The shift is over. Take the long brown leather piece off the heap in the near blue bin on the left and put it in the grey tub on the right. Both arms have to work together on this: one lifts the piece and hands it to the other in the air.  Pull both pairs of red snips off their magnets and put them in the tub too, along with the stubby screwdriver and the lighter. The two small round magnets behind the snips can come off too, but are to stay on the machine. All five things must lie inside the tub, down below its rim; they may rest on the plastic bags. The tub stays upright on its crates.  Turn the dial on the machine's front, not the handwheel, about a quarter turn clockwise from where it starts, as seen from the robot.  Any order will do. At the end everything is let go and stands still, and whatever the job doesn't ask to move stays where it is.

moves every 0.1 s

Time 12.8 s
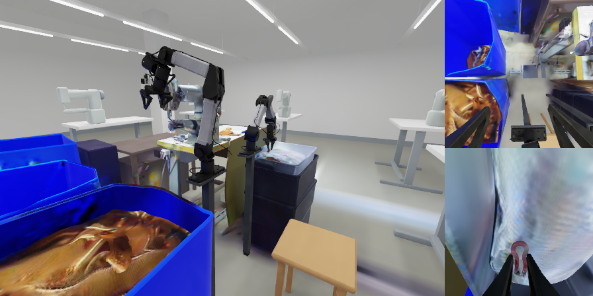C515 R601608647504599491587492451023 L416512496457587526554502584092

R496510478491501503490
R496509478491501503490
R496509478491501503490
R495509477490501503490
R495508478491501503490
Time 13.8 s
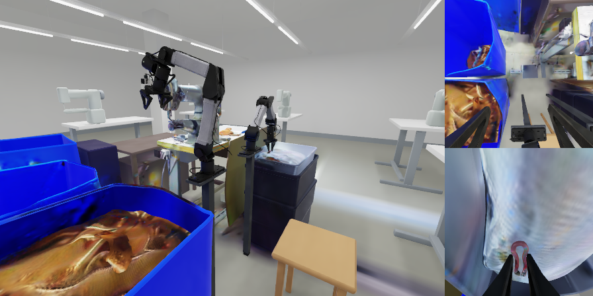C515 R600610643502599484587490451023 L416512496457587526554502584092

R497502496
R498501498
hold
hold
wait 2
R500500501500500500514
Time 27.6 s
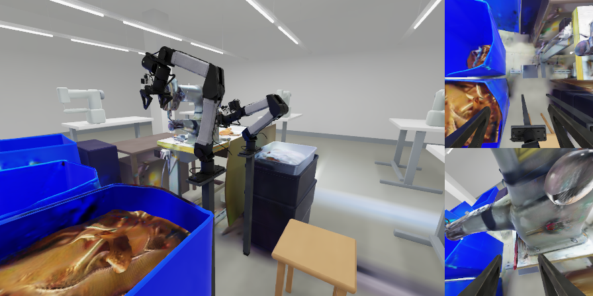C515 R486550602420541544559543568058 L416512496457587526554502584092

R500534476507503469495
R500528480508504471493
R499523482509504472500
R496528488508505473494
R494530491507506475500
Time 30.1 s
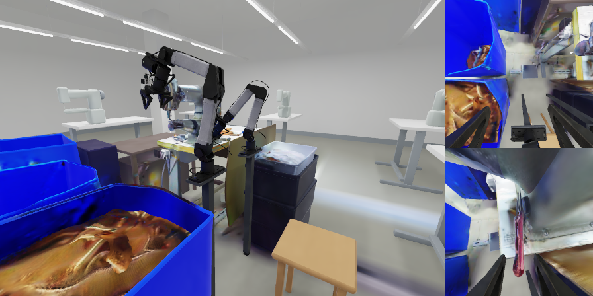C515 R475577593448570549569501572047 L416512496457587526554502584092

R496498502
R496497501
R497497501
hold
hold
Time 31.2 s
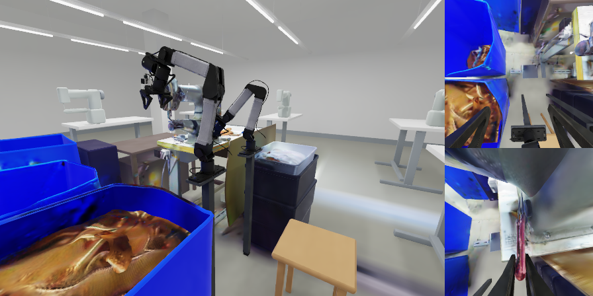C515 R473576593447570548569502573015 L416512496457587526554502584092

R501501501500501500486
R501500501500501500486
R498500494
R495499487
R504497479499502498490
R512495469497503498490
R528493466495504496490
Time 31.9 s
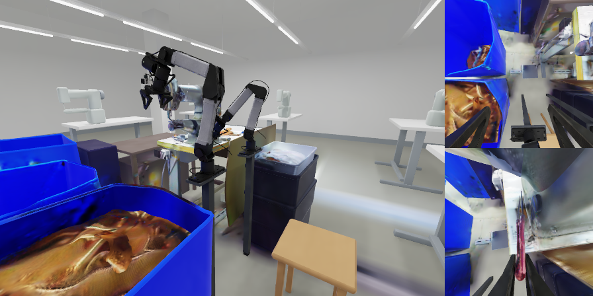C515 R473576586447571547568502573015 L416512496457587526554502584092

R542491476495509495490
R551492484496512494490
R543498490498510493490
R545498501498513492490
R549495511498516492490
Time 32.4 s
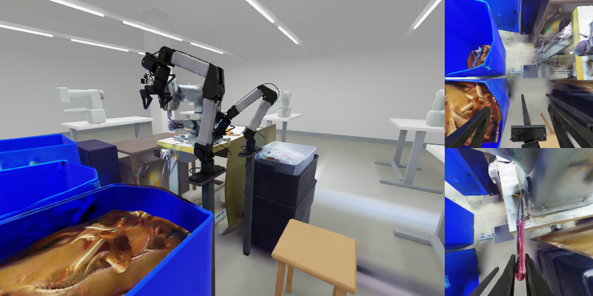C515 R485572580453575546574505567015 L416512496457587526554502584092

R552488515497518493490
R550483522498519494490
R549484529498520493490
R548488530498520492490
R546488528497518493490
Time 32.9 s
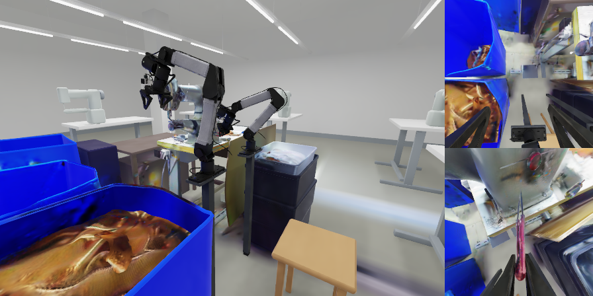C515 R499565590467577554589506545015 L416512496457587526554502584092

R544488525496516493490
R541487523496514494490
R540489520496512494490
R541491518495511494490
R540493516495510494490
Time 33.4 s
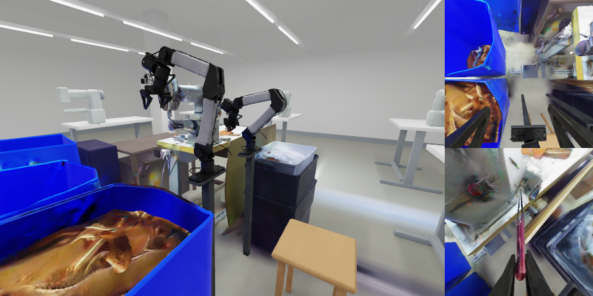C515 R514559603485580558598505519015 L416512496457587526554502584092

R540495513495509495490
R540498511495508496490
R542500510496509497490
R527500503497503497490
R525504500497502498490
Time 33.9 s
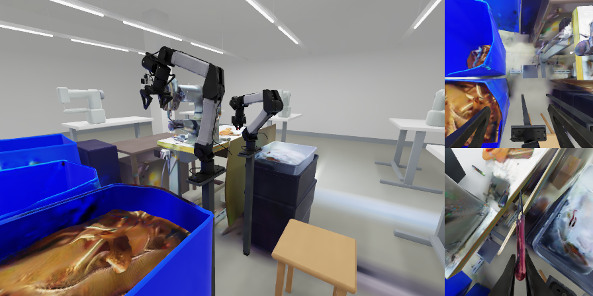C515 R529558611498582557600502499015 L416512496457587526554502584092

R528508500497502499490
R540510503498507499490
R527511500498503499490
R522517498498501499490
R524519500498501500490
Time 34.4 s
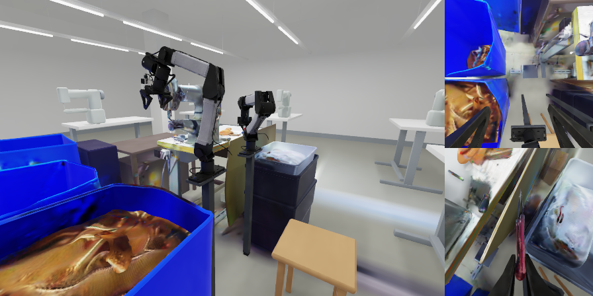C515 R543560613507583556599501485015 L416512496457587526554502584092

R534521502499505500490
R523516501
R519516503501499501490
R522517505501500501490
R531520506501504501490
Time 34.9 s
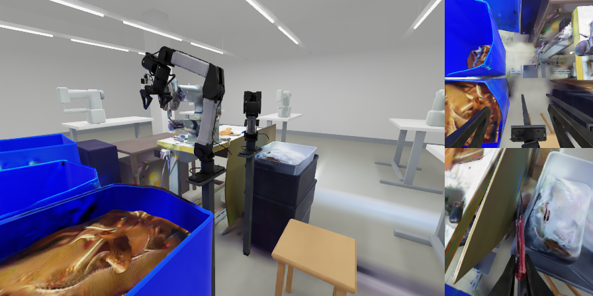C515 R558565614516583554596501471015 L416512496457587526554502584092

R520517506
R518518507502500503490
R522518508504502504490
R531521508505505505490
R519517507504502504490
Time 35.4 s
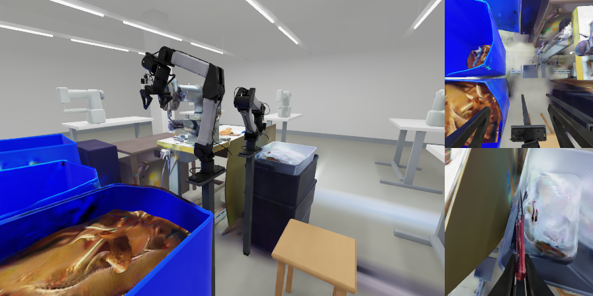C515 R572571615520584551591504458015 L416512496457587526554502584092

R517517510508501505490
R520518511511501507490
R526521510511504509490
R524523512514503511490
R521523515518502513490
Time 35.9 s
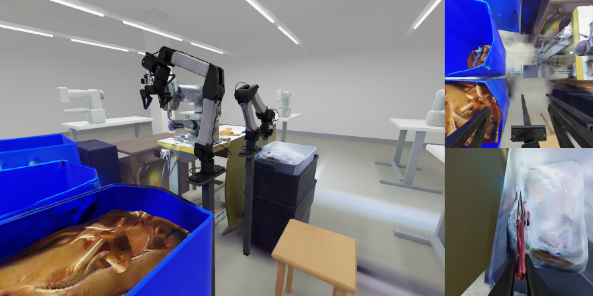C515 R585581617517582555584517448015 L416512496457587526554502584092

R520521516522502514490
R519519517524502515490
R517517518525502515490
R517515518526502515490
R514516517523501512490
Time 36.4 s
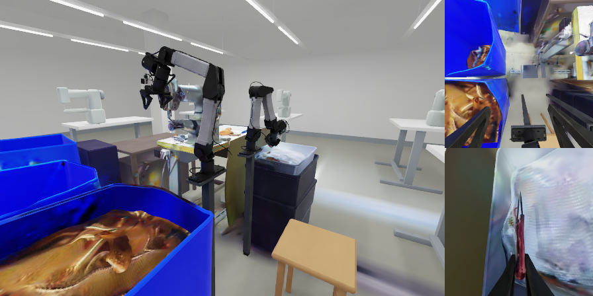C515 R595595618508572568571545445015 L416512496457587526554502584092

R511513517520500508490
R511508517517499504490
R510504516515499502490
R507500512512499502490
R502500509510499502490
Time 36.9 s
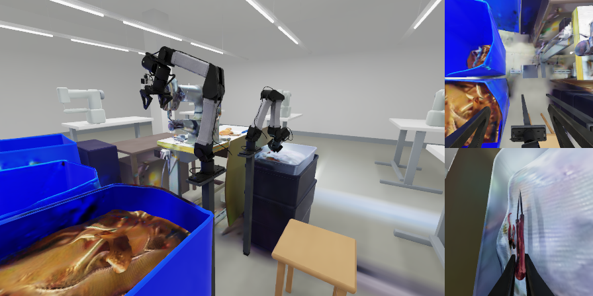C515 R600602621506564577567555449015 L416512496457587526554502584092

R499501507508498502490
R496503505506498502490
R495504505505498503490
R495503504505498503490
R495504504505498503490
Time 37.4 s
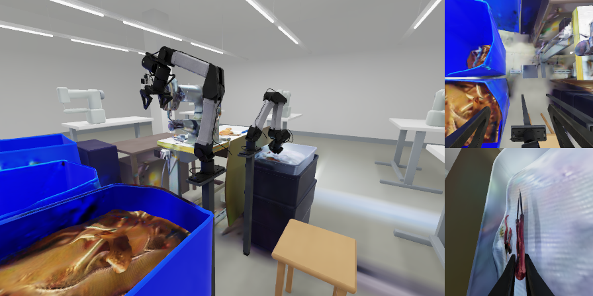C515 R602605622507562578567555450015 L416512496457587526554502584092

R494505503504498503490
R493502503504498503490
R493499503504498503490
R493498502503498504490
R492498502503498504490
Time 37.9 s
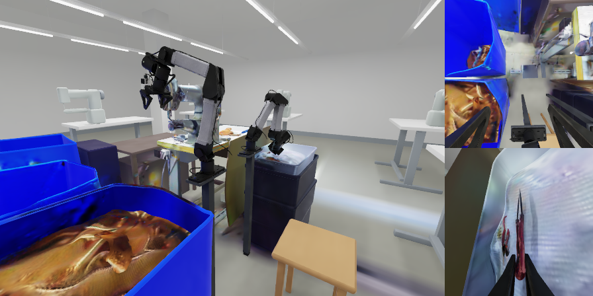C515 R602606623507561579568555451015 L416512496457587526554502584092

R491499501503498504490
R489499501503498505490
R490500500502498505490
R492500500502499504490
R493501499501499503490
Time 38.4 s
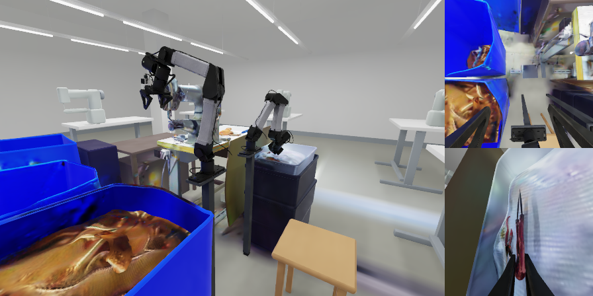C515 R601606624505559581567558454015 L416512496457587526554502584092

R494502498
R496501498
R497501498
R497502498
R498501498
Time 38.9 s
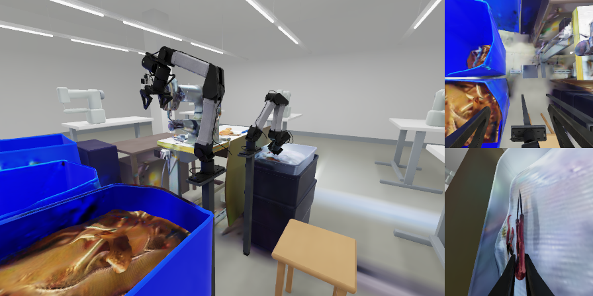C515 R600606623504558581566559454015 L416512496457587526554502584092

R499501499
hold
hold
R499501500499500500514 L500509488500501501500
R499501500499500500514 L499517475
R499500500499500500512 L500515478
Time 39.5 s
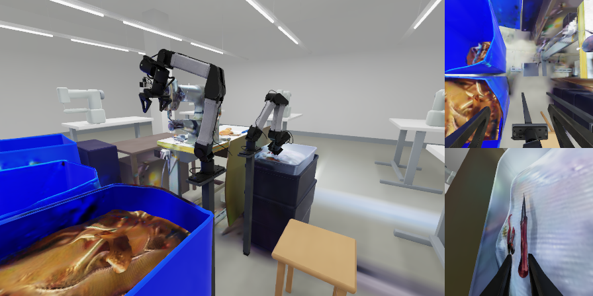C515 R600606623503558581566560455027 L416517490459588523552502585092

R498491498 L499511478501505504500
R496482497 L498511479501508506500
R494472496 L499519471501508505500
R498475498 L499513479501507505500
R492472501497499497500 L498512481501509506500
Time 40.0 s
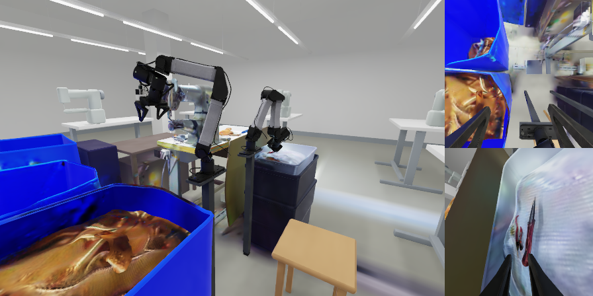C515 R598599623503558581566560455028 L415525478459588523553503585092

R483471502494498498500 L497513479502509507500
R477464503493497498500 L499518472502509506500
R482471503494497498500 L499513480501508506500
R477479503491497500500 L498512483501510506500
R470485503487496501500 L497514481501510507500
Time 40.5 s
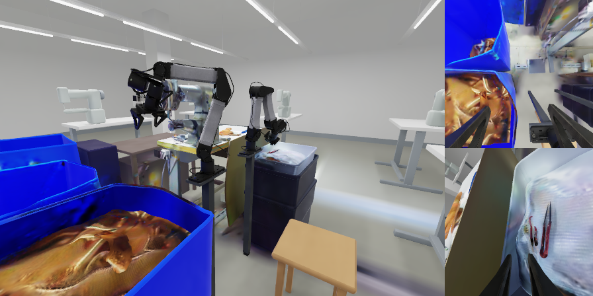C515 R591587625501562578571555456028 L415532467458587525557504582092

R464479508485494498500 L498519473501509506500
R476480507488497497500 L498516479501508505500
R480479507488498496500 L497516481501509505500
R481478508487498496500 L496519479502509504500
R474472512487496494500 L497524472502508503500
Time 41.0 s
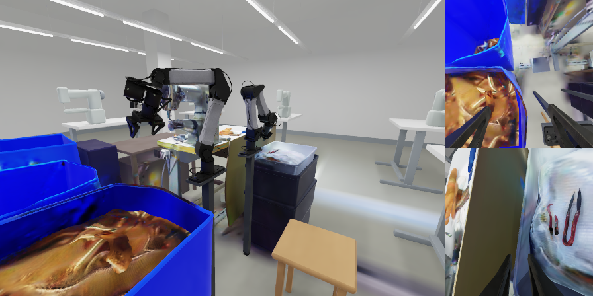C515 R576580628493574567577547457028 L415540454456586525559507580092

R483474510491498494500 L497520479502508503500
R482477509490499494500 L497520481502509504500
R478480508489499494500 L497520479502509505500
R471474513489497493500 L498524473502507504500
R481474512493499493500 L498521480502507503500
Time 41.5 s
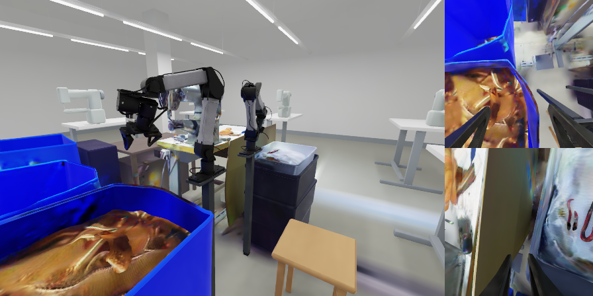C515 R563574633489582555584538461028 L414549442456586526562508578092

R482476511493501492510 L498520481502507504500
R478479511492500492510 L498520479502507504500
R469478515492498492505 L499525473503506504500
R479481513494500493500 L499521480503506503500
R480487512493501493507 L498520481503507504500
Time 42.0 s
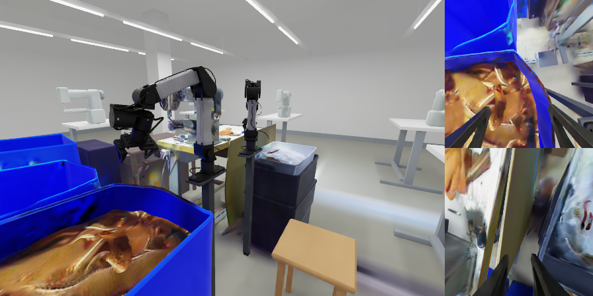C515 R550569637489588546588530464039 L414557430456585527565510575092

R477490511492501493507 L498520479502507504500
R468488516492499493500 L498523473502506504500
R477488514494500494500 L497517478502505505500
R478491514495501494505 L495515477501505506500
R475495513494501493505 L494515476501505506500
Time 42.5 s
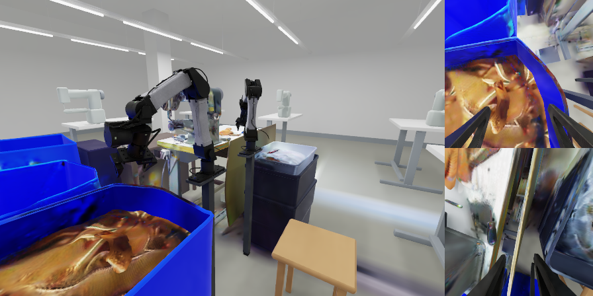C515 R537568641490593535592523467047 L415567420456585530568510572092

R466496516494499493500 L495521471501504505500
R474495515496500494500 L496518478502503504500
R477499514498502494500 L497519478502503504500
R476505514498502494500 L497520477502504505500
R469510516498501494500 L498525472502503505500
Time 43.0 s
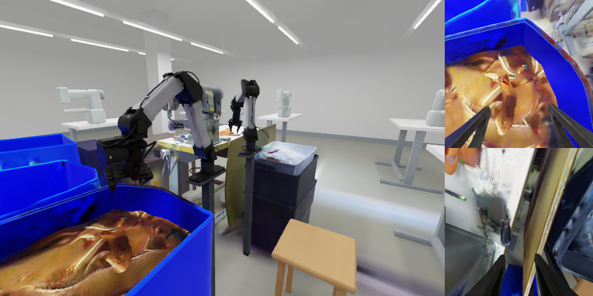C515 R523571645491596527594517470048 L414577409455584530570512571092

R476506515500501495500 L499521480503503504500
R483503514502503496500 L499521482503502503500
R486500515503503496500 L498523481503502504500
R483501518503502496500 L499529477503502503500
R486500517504502496500 L501524483503501503500
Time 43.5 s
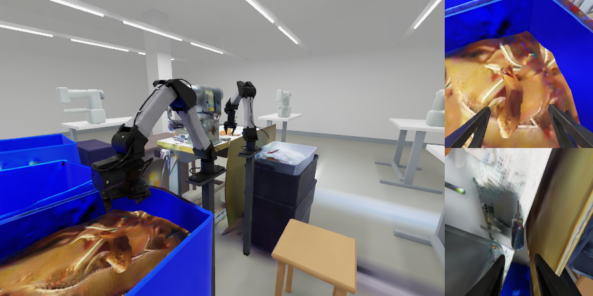C515 R515576647493597522595514470048 L415589399455584530570512570092

R492496514504502497500 L501524485503501503500
R498492513505502497500 L501522485503502503500
R499491514506502497500 L500524483503501503500
R500492513506502497500 L502523487504501502500
R500492512505502497500 L502517493505501502500
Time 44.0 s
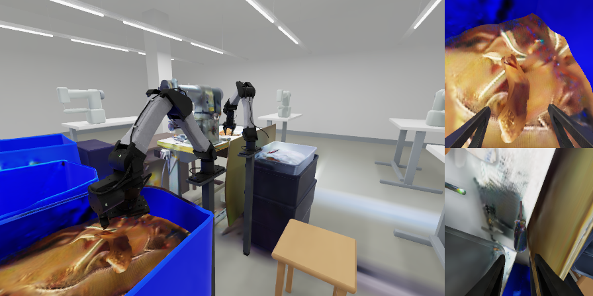C515 R514576648494597522594513469048 L416598391455584530571514569092

R499493511505501498500 L501513495504501502500
R499495508503501498500 L501511496504501502500
R499499504 L502510499505500501500
L502510499505500501500
L502510500505500501500
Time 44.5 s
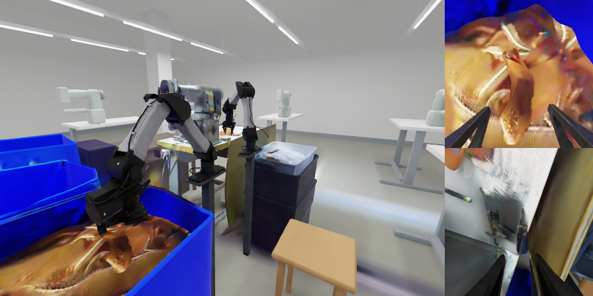C515 R514575651496597526594512469048 L416601388454584529571515569092

L502510500505500501500
L502510500505500501500
L502509502505500501500
L502506504505500501500
L502504505505500501500
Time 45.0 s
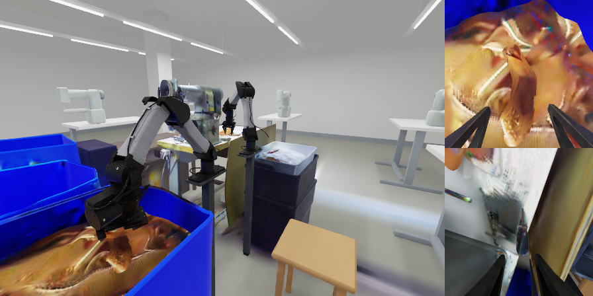C515 R514575651496597526594512469048 L416604386454584529571515569092

L502504505505500501500
L502504505505500501500
L502504506506500501500
L502503506506500501500
L502500507505500500500
L501498507504500500500
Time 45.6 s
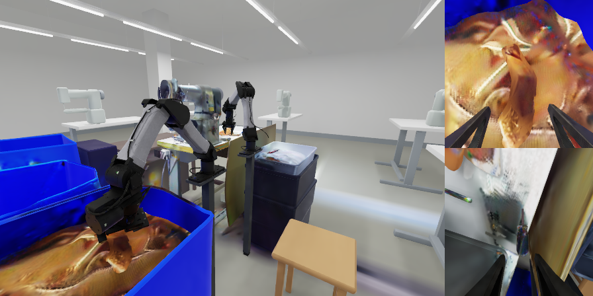C515 R514575651496597526594512469048 L416605386453583531571514569092

L501498506
L500498504
L500499502
hold
hold
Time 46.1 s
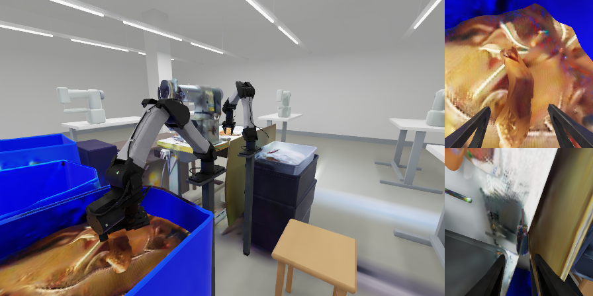C515 R514575651496597526594512469048 L416604388453582533571512569092

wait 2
R500510500 L500508495499500498500
R500518501500501501500 L500515491499501497500
R500518502 L500516492499501497500
R500520501 L502520496499501496500
R501521499 L504520499499501496500
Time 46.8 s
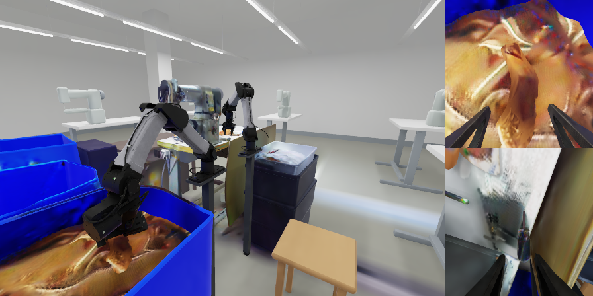C515 R513578652496596526594512469048 L415608386454582534571511569092

R501522498 L503520496498501497500
R502521498 L502519494497501497500
R502515498 L501515493496501498500
R502514498 L500513492495501498500
R502514497 L500513492495500499500
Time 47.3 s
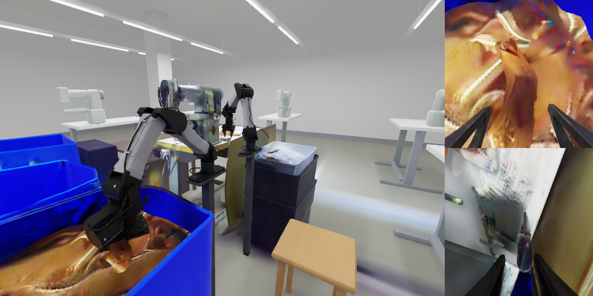C515 R513582653496596527594513469048 L416612386455582535571509570092

R502517496 L500515493496500498500
R503519496 L500516494496500498500
R503516496 L501515495497500498500
R503513496 L501512494496500498500
R503509496 L501509494496500498500
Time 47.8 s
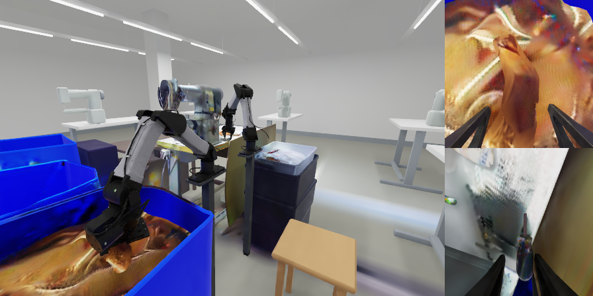C515 R513585653496596527594513469048 L416615386455582535571509570092

R503509495 L501508493496500498500
R503509495 L501508494496500498500
R503509494 L501507494496500498500
R503507495 L501508495497500498500
R502504498 L501507496
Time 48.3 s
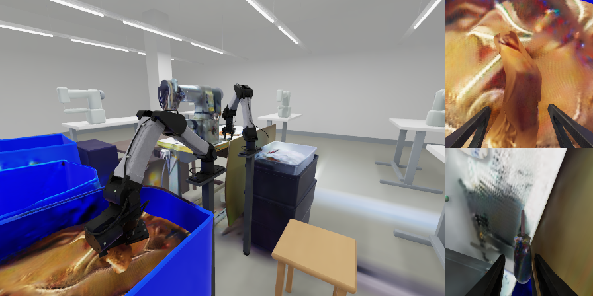C515 R513587651496597526594512469048 L416616385455583533571511569092

L501505498
L500502498
L500500498
hold
hold
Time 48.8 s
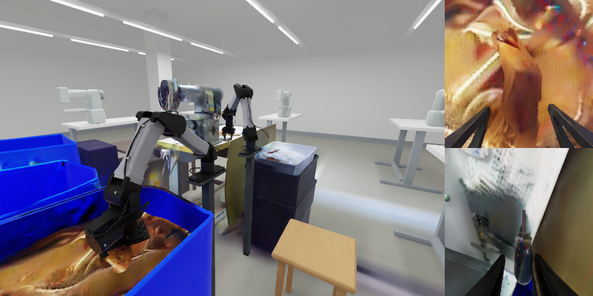C515 R513587652495596526594513469048 L416617385456583533571510569092

hold
R501500500500501499460 L499500499499500500460
R501500500500501499460 L499500499499500500460
R501500500500501499472 L499500500499501501460
R501500500500501499474 L500500501500500500460
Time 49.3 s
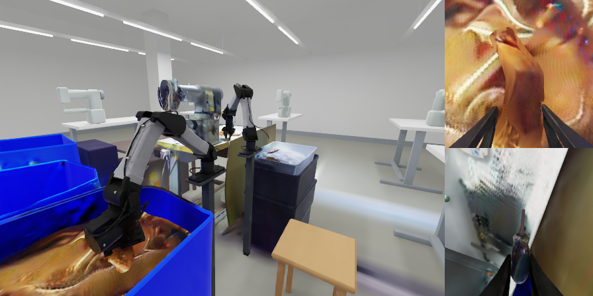C515 R513587652495596526594513468027 L416617385456584533571511569067

R501500500500500499474 L500500501500500500460
R501500500500500499474 L500500501500500500460
hold
R502484499 L499485505501499500490
R503469499 L499470509502498499490
R512448501 L498448516503497498490
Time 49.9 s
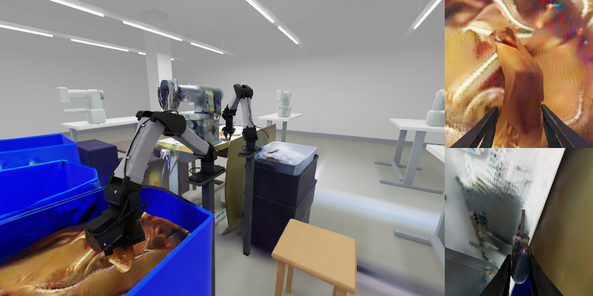C515 R514586650496597524594511467027 L417616385457584532571510570066

R521429504502501499490 L497426521504496497490
R533430508504502500490 L495418523504496498490
R540441506504502500490 L497424525505496498490
R544459500502500498490 L501436530508496497490
R531472496 L505457530510497496490
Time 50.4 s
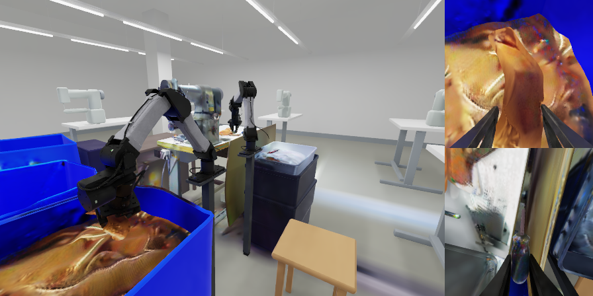C515 R528572653500597524591510460027 L414593388457585529569510572066

R529474499502497499490 L506461536509498496490
R532472503504497500490 L506459540508499497490
R540472506505499500490 L505452544506500498490
R531472506505498500490 L503455535505500499490
R528475506505497500490 L504462539504501500490
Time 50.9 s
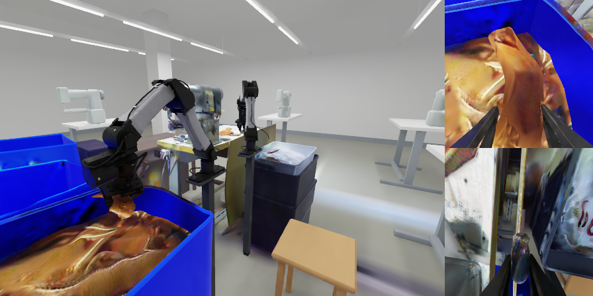C515 R543571652504598521589506455027 L414582398460586532569505572066

R529478507506496500490 L507470546505502499490
R536480508506497500490 L509473555505503498490
R530480508506498500490 L505474543504503500490
R529485509506497500490 L505476542503503500490
R529489510506497500490 L507481545503503500490
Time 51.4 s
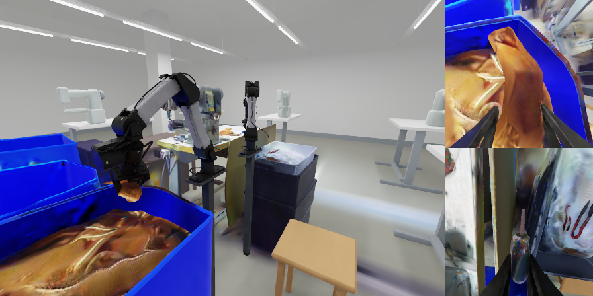C515 R557571652505598520588505452027 L416577413463586536572502569066

R536493511506498500490 L508484553503504500490
R530494512506498500490 L505483541501503501490
R529498513505497499490 L503483537500503503490
R530501515505497499490 L503485538500503503490
R538503516505498499490 L505487547500504502490
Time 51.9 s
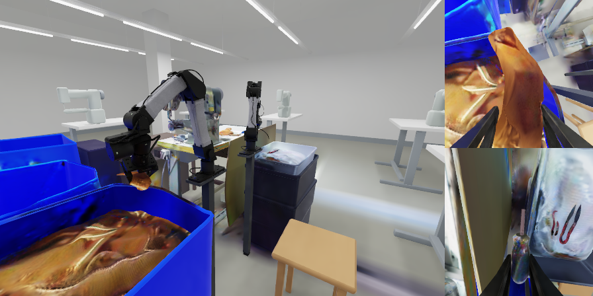C515 R570574651507598519586504448027 L419575430467586539577500564066

R533499516506498499490 L502486538500504502490
R533497518507497498490 L502486537500503502490
R534496520507497498490 L503488538500503502490
R540499521507498497490 L507489547501504502490
R535497519507498498490 L505488537501503502490
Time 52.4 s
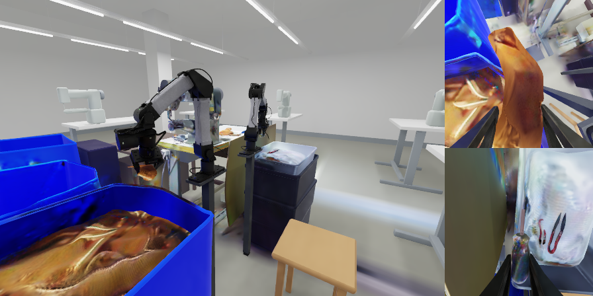C515 R585579652509598518583502444027 L421573446471586541582500558066

R534497517507498498490 L505488535501502502490
R536497518506497497490 L506490537501502502490
R543499520507498497490 L509491546501504501490
R535497518506498497490 L507490537501503502490
R535499517506498497490 L508490535502503502490
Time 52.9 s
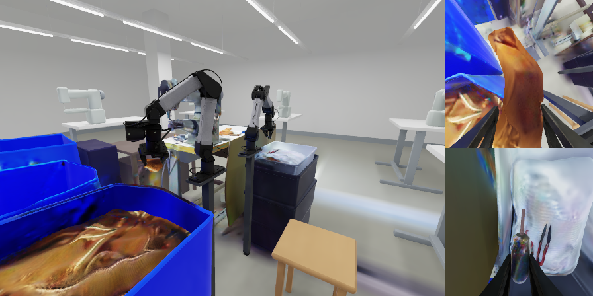C515 R598584653512598517581501441027 L423571460474587542586501551066

R535500518506498497490 L510492536502504502490
R543503519506499497490 L514493544503506501490
R536500516506498497490 L511492534502504502490
R532504515506498497490 L512492533503504502490
R528508516506497497490 L514493535503505502490
